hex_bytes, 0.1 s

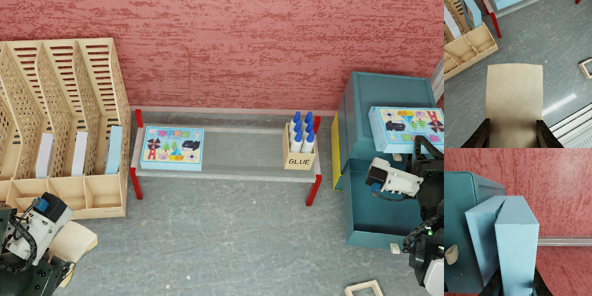R 394 658 476, 1 2 100, 0 -100 2, 26. L -244 643 236, 26 83 49, 88 0 -47, 48. Camera 925, 2 82 58, 100 -2 0

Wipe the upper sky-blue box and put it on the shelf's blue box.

81C84075A80D814804FFF7F77EA8098217EE7F1EFB
